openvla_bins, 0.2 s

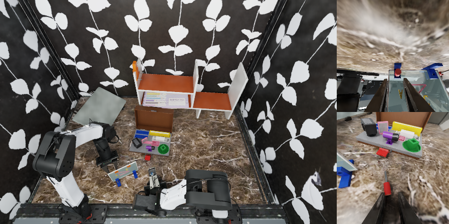R -67 338 849, -13 -28 95, 98 -19 7, 28. L -280 298 839, 22 92 33, 89 -33 32, 34. Camera 882, 2 -65 -76

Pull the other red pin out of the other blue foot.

129 128 124 128 128 128 75 129 131 129 128 128 128 91
